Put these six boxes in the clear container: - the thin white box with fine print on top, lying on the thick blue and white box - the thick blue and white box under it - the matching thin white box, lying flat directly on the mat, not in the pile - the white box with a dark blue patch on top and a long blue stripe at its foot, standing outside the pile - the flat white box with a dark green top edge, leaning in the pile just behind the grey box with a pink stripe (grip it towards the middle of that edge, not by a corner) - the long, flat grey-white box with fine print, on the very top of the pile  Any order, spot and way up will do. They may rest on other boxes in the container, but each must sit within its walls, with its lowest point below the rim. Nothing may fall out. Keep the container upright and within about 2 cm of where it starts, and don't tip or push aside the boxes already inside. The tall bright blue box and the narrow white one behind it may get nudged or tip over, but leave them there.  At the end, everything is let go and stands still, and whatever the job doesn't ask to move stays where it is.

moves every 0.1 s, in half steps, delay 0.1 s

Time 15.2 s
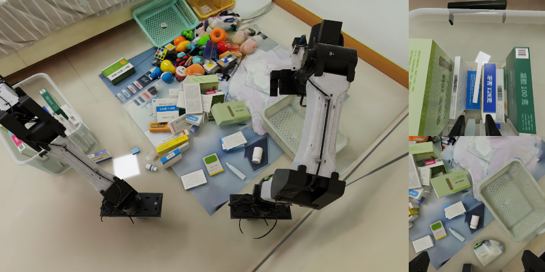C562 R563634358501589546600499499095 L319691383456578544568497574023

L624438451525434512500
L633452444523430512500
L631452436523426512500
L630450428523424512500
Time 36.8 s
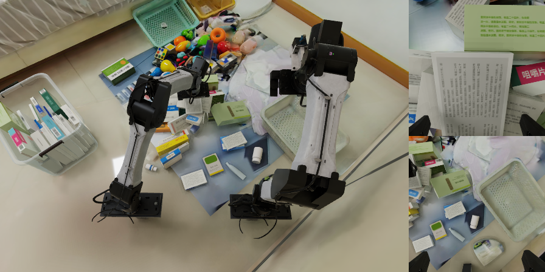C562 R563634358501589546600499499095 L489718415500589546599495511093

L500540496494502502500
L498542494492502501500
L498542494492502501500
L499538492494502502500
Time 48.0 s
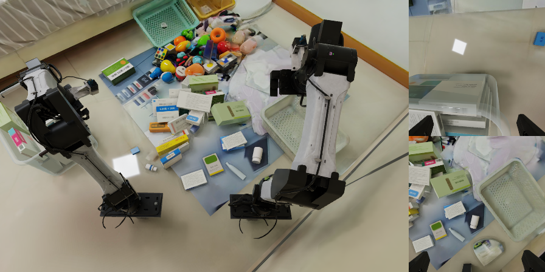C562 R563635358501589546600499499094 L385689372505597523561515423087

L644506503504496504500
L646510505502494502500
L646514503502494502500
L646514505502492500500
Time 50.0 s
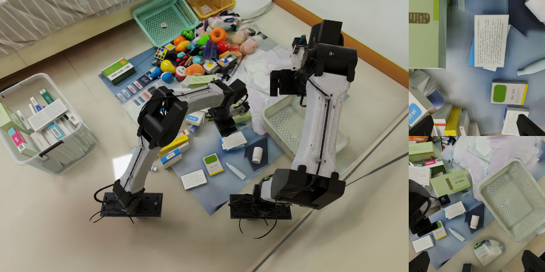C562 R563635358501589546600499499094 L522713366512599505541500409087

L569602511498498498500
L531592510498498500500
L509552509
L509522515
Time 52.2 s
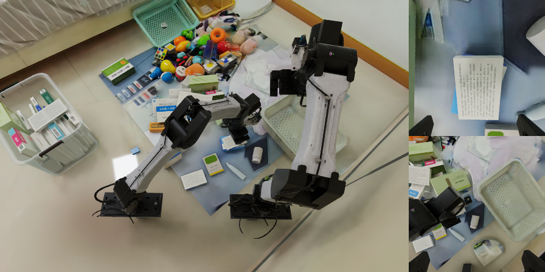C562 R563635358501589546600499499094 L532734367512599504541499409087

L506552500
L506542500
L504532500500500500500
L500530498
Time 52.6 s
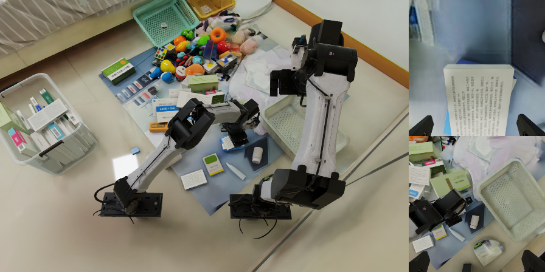C562 R563635358501589546600499499094 L532741367512599504541499409087

L500520498
L500510498
L502504498
L500504496
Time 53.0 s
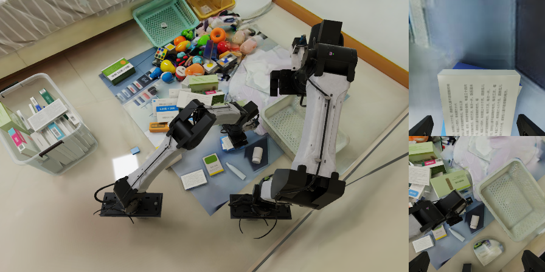C562 R563635358501589546600499499094 L533744367512599504541499409087

L500504496
L500504496
L498504496
L498504496
L496504496
L496504498
L496504498
L496504496
L496502496
L496502498
hold
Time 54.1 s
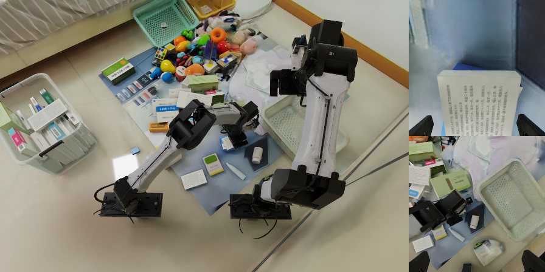C562 R563635358501589546600499499094 L532744367512599504541499409087

L500500500500500502460
L500500500500500502460
L500498500500500502460
L498498502500500502460
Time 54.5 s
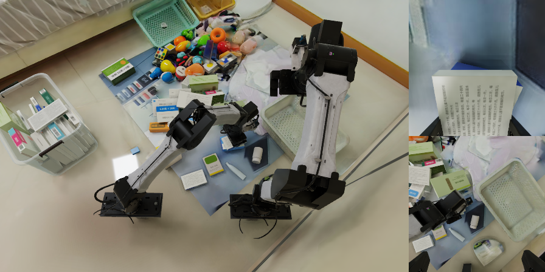C562 R563635358501589546600499499094 L532744367512599504541499409064

L500498502500500502460
L500498502500500500460
hold
hold
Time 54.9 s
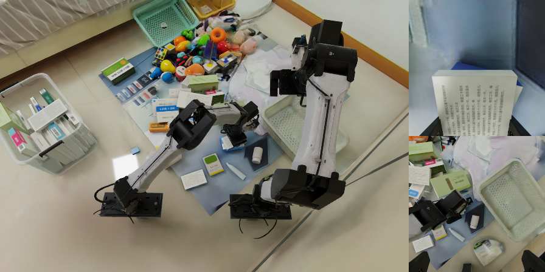C562 R563635358501589546600499499094 L532744367512599504541499409064

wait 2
L494482496498500502490
L489464491498500506490
L485414487496498506490
L481366485495498508490
L466326499502498498490
L460300521511496487490
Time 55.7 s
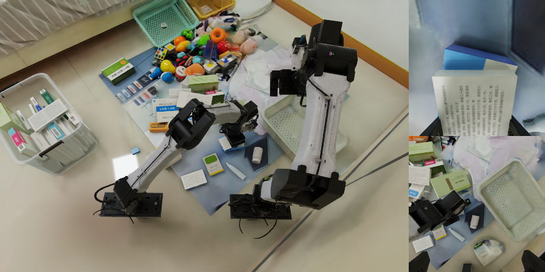C562 R563635358501589546600499499094 L528736364505600499542497409064

L420322528517496481490
L379362531515496483490
L344408520511496491490
L340430516509500493490
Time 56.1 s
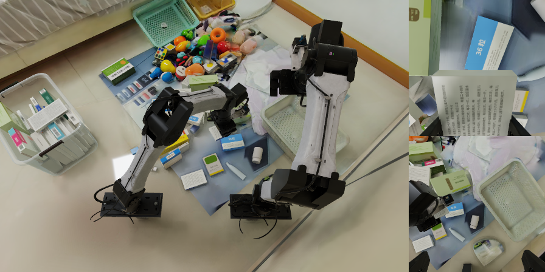C562 R563635358501589546600499499094 L509714366509599503547499412064

L347432512511502491490
L351428511511504489490
L351424511513506487490
L349428507511506489490
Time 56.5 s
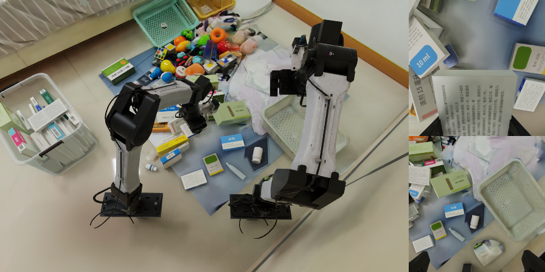C562 R563635358501589546600499499094 L481707366509599504552498415064

L347434502511508491490
L346438496509508493490
L346440492507508492490
L346442488505510492490
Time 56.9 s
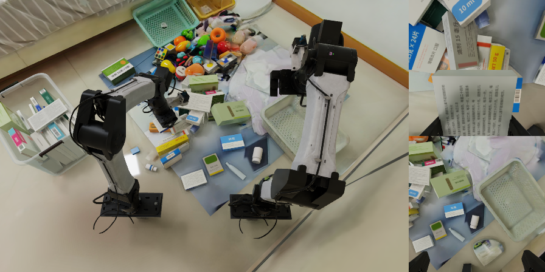C562 R563635358501589546600499499094 L453700367512599508557500418064

L349442486505510492490
L351442487505510492490
L352436491507510492490
L354430499511510493490
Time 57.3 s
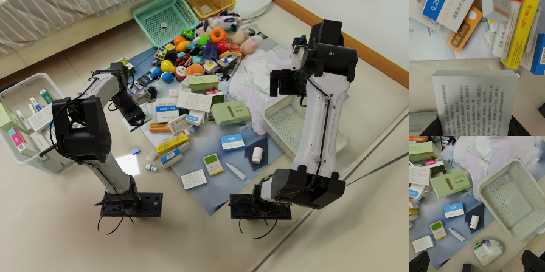C562 R563635358501589546600499499094 L425694366513599508562498421064

L354434499511508493490
L358446495505508490490
L358456491501506488490
L360456491501506488490
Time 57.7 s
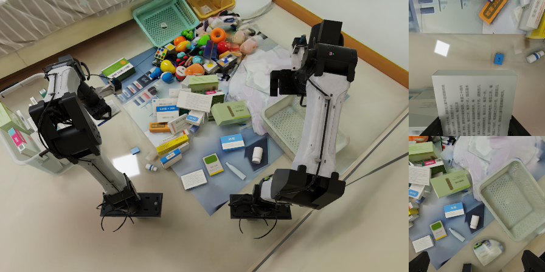C562 R563635358501589546600499499094 L396685367514598512566500425064

L358462489503504490490
L361468485505504490490
L363502484505506492490
L363532484506508496490
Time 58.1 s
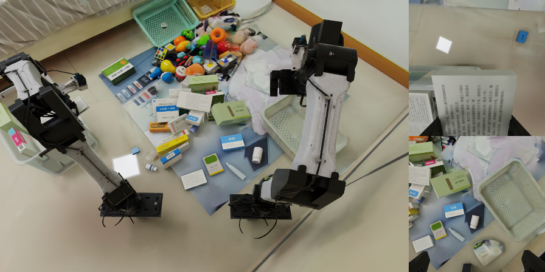C562 R563635358501589546600499499094 L368682367513598515570501428064

L413554479503508492490
L460558477501504490490
L495530490503504492490
L506506502506506496490
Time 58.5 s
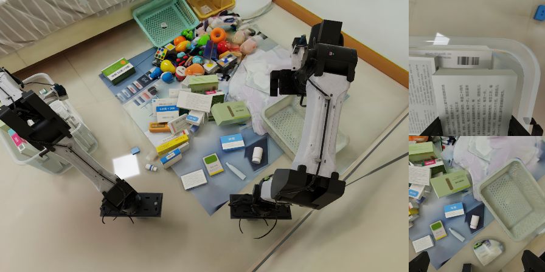C562 R563635358501589546600499499094 L355692361517598512571497430064

L507496511508506499490
L507496509506504498490
L510496507506504496490
L510494507506504496490
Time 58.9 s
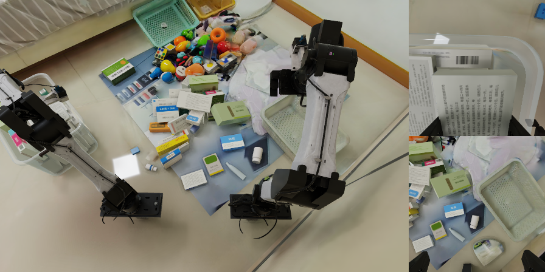C562 R563635358501589546600499499094 L355692362516598513570498429064

L510494507504504496490
L506494504
L504494502
L502494500
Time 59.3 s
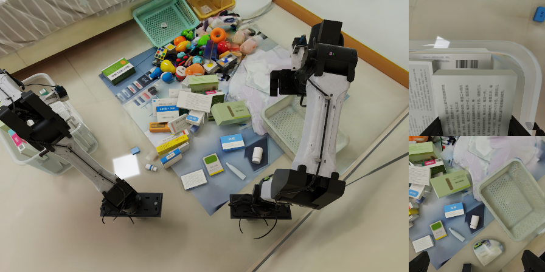C562 R563635358501589546600499499094 L356692362518597514569498428064

L502494500
L502494500
L502496500
L500496500
L500496500
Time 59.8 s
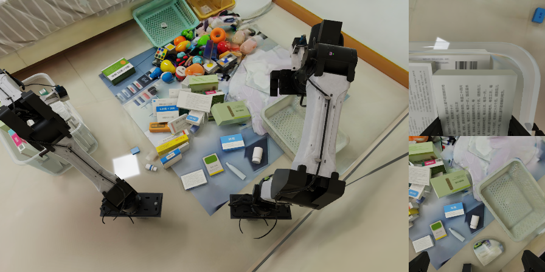C562 R563635358501589546600499499094 L356692362519597514569497428064

L498494500
L498494500
L498496502
L498496500
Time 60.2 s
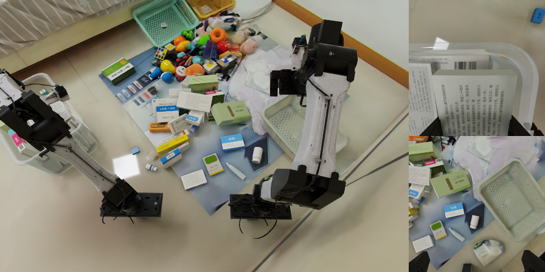C562 R563635358501589546600499499094 L356692362519597514569497428064

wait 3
L492518505504500504490
L485540513507500509490
L487552509506500506490
L492552505
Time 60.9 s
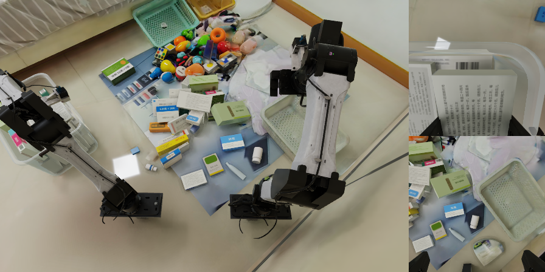C562 R563635358501589546600499499094 L356696362518597515569498428064

L496540504502500502490
L502540496500500500490
L504530496
L504524496
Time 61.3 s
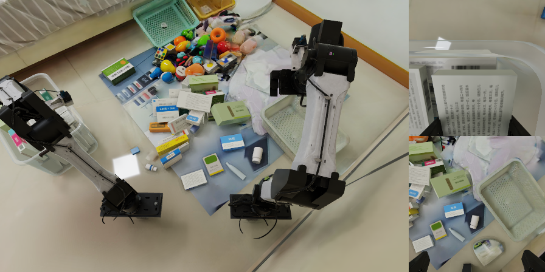C562 R563635358501589546600499499094 L356701362518597515569498428064

L500514500
L500512500
L502512498
L502510498
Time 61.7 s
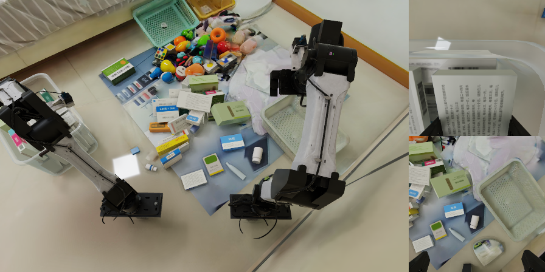C562 R563635358501589546600499499094 L356702363517597515569499428064

L502506498
hold
L500502498498500500514
L500502498498500500514
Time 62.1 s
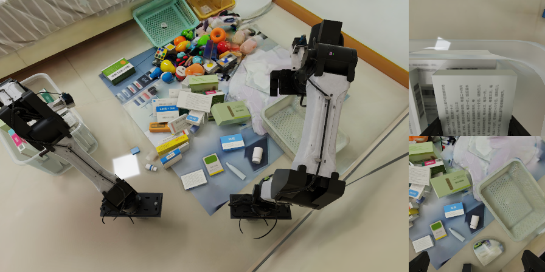C562 R563635358501589546600499499094 L356703362517597515569499428064

L500502498498500500513
hold
hold
hold
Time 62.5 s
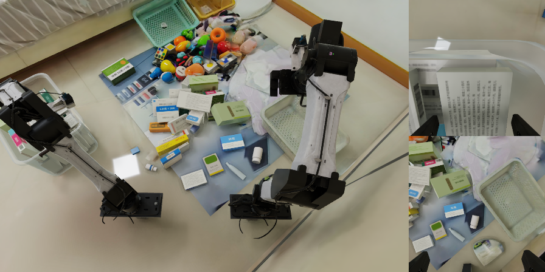C562 R563635358501589546600499499094 L356703363517597515569499428076

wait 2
L507484492496500496500
L515468487494500494500
L527428484494500494500
L537396483
L572402479504504506500
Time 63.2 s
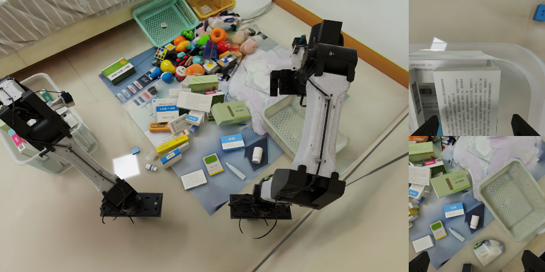C562 R563635358501589546600499499094 L359698361521597512568494427076

L602418478509506517500
L639454462507508515500
L641484465505508512500
L635512464503506510500
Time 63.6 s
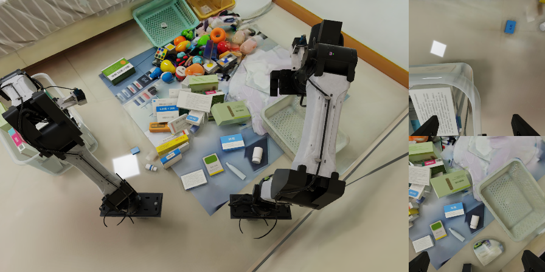C562 R563635358501589546600499499094 L382688354519597511563497422076

L631526464503504510500
L631534466505502510500
L629538470507502511500
L627544472507500509500
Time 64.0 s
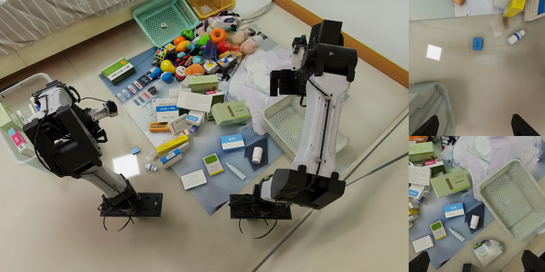C562 R563635358501589546600499499094 L408694345519598507556495417076

L626550476507498509500
L628554476508494507500
L630556478508492507500
L632556482510490505500
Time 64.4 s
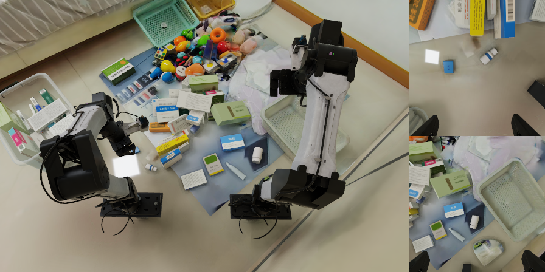C562 R563635358501589546600499499094 L432704337517598503548495412076

L634558484510488503500
L639556489512488499500
L645556491514488497500
L647562489510490495500
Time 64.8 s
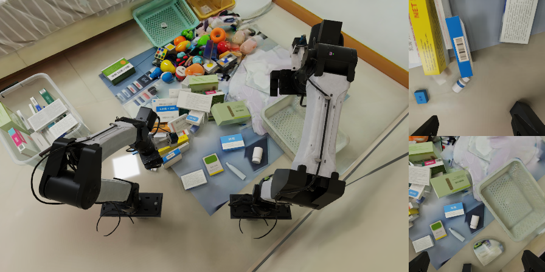C562 R563635358501589546600499499094 L456714329516599501540495408076

L650568485508490495500
L649574491511490491500
L654578500515490485500
L604570510511492491500
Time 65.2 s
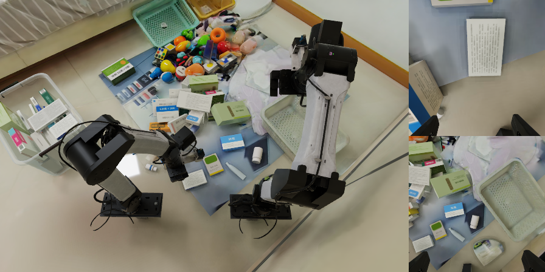C562 R563635358501589546600499499094 L476727320512599496533493406076

L555560510506496496500
L521534518506494496500
L513516515506496496500
L513502519508496495500
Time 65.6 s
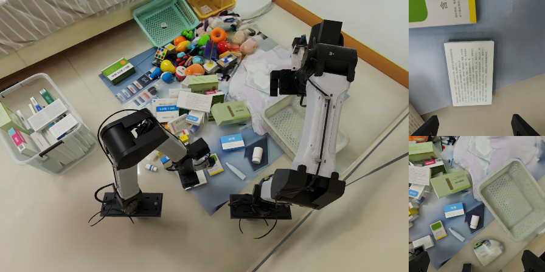C562 R563635358501589546600499499094 L482735319512599496532493406076

L509500517506496496500
L507502515506496498500
L505502512506496498500
L505502512504496498500
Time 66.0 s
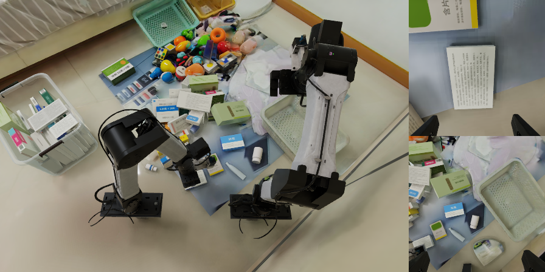C562 R563635358501589546600499499094 L483735320513599498533493406076

L503502508
L502502504
hold
hold
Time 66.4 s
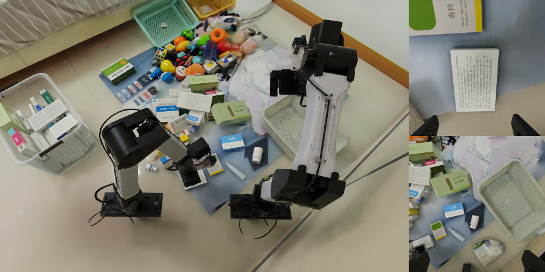C562 R563635358501589546600499499094 L483735321514599499534494406076

hold
hold
hold
hold
L511516509504500496518
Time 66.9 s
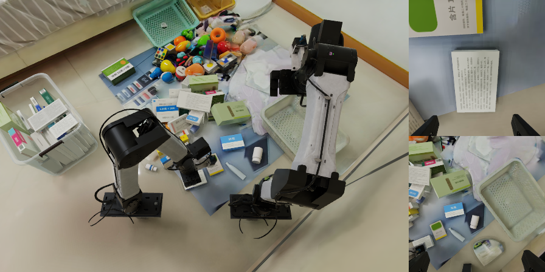C562 R563635358501589546600499499094 L484735321514599499534494406076

L525534516507498490518
L523552514505498492509
L521558512504498494500
L519548511504500494500
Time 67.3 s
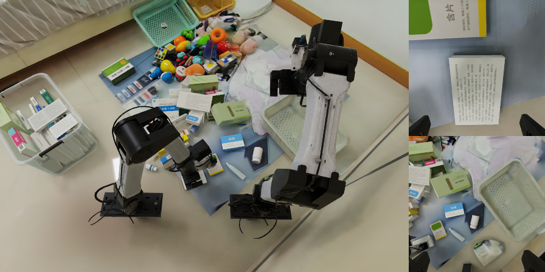C562 R563635358501589546600499499094 L484743322514599499535494406093

L519538511504500494500
L512528507502500496500
L504526500500500500500
L498518496
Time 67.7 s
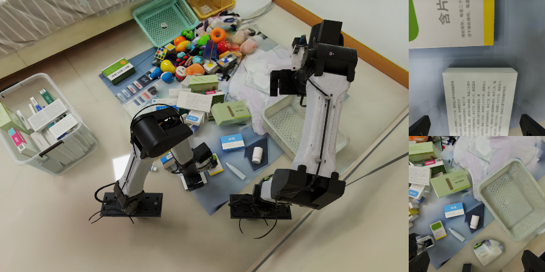C562 R563635358501589546600499499094 L486749323514599500535495407093

L498510496
hold
hold
hold
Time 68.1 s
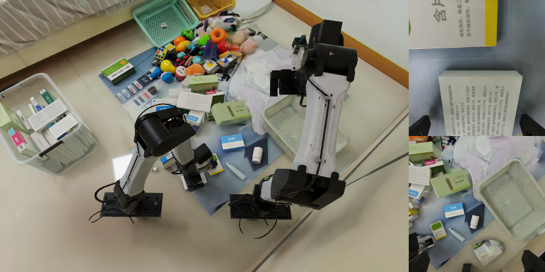C562 R563635358501589546600499499094 L486750323514599500536495407093

hold
L498502498
L496500498
L496500498
L496500498
L496500498
L496500498
L496500498
L496500498500500502460
L498500498500500500460
L498500498500500500460
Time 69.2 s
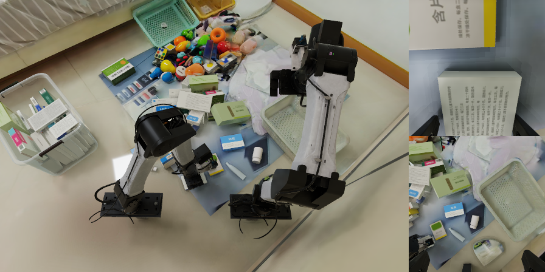C562 R563635358501589546600499499094 L486750322514599500535495407064

L498500498500500500460
L500500500500500500460
L500500500500500500460
hold
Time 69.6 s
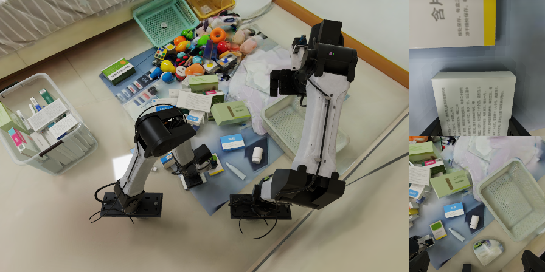C562 R563635358501589546600499499094 L485750322514599500535495407064

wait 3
L491482491496500506490
L479466484493500510490
L457420485491502511490
L443382490493504512490
L419362508497504510490
L392366518497504510490
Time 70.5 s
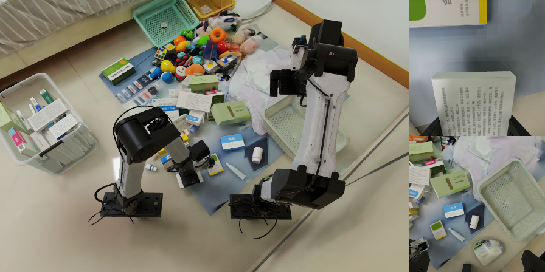C562 R563635358501589546600499499094 L481735322513599499536495407064

L368376516495502514490
L361382507493504514490
L367384508493508512490
L377382515495510508490
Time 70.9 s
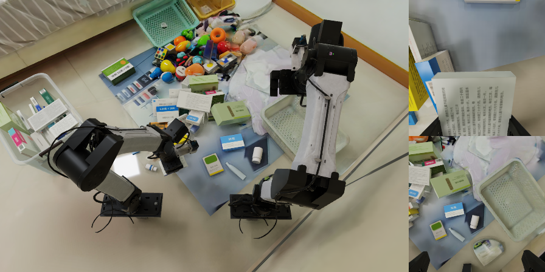C562 R563635358501589546600499499094 L461715329510599503543499410064

L381386531502512502490
L382390543506512500490
L374406551510512501490
L371414556512512499490
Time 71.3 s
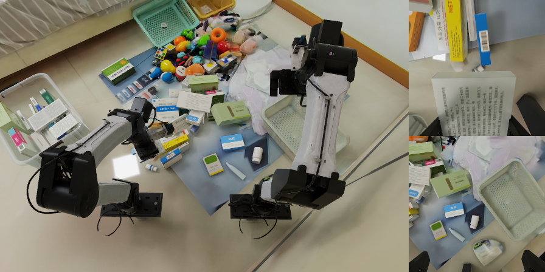C562 R563635358501589546600499499094 L440699338508599509549504413064

L365428562516510499490
L360440570518510499490
L358456571518508501490
L356462573518506501490
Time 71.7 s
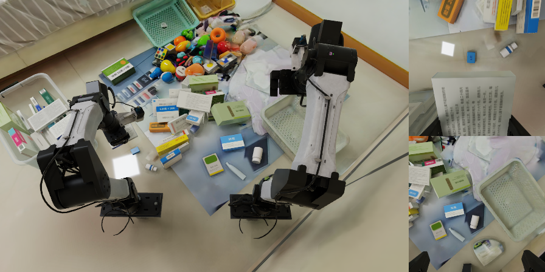C562 R563635358501589546600499499094 L415690347505599515554510417063

L354464575520502502490
L350462579522500502490
L348462579522500502490
L348464577520498502490
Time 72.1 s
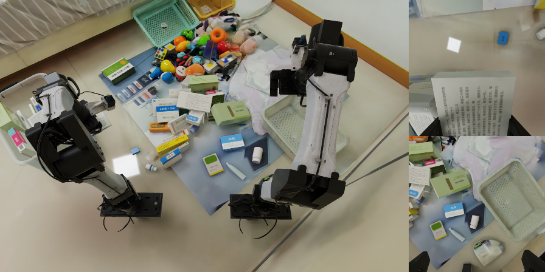C562 R563635358501589546600499499094 L389687357502598520560515421063

L350466575520498502490
L352466569518496501490
L357472559516496497490
L360478553512494495490
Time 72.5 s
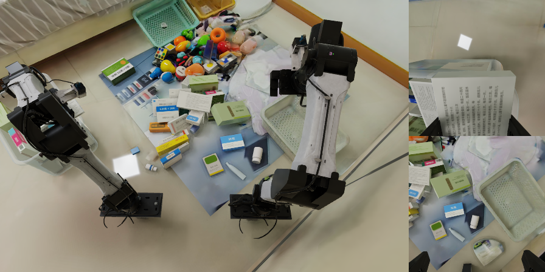C562 R563635358501589546600499499094 L362684369497596528564523427063

L379492537505498488490
L400506522495502482490
L427522512497504484490
L445532506501504490490
